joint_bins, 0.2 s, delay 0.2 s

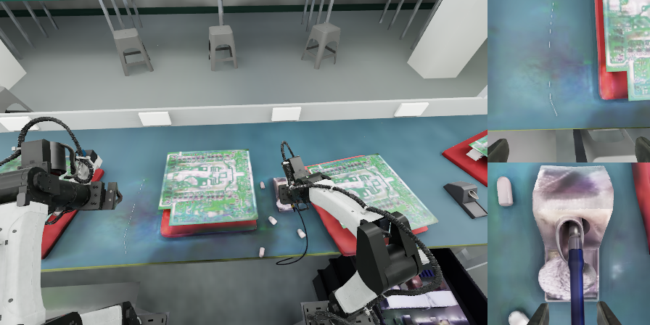R joints 17 95 66 -37 7 14, 374 -217 93, 42 0 -91, 3 -100 1, 35. L joints 12 77 98 -84 6 12, 275 351 297, 45 -1 -89, -2 -100 0, 94. Camera -62 -18 830, 64 -4 -77, -6 -100 0

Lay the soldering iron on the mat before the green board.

128 128 128 128 128 128 94 128 128 128 128 128 128 255
